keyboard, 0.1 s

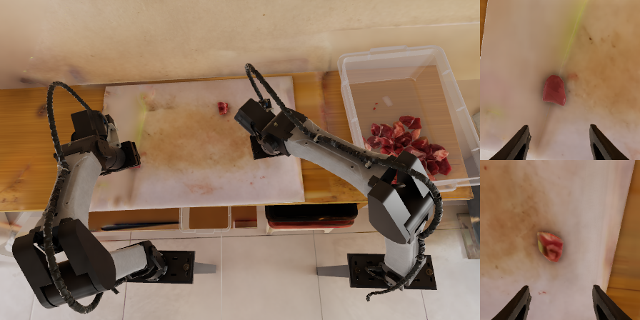R 31 783 321, -3 96 29, 99 -2 16, 62. L -371 781 292, -7 95 29, 96 -2 28, 60. Camera 872, -6 94 34, 100 7 0

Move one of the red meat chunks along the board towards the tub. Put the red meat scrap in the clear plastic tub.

R> f2 w1 x5 L> f1 x5
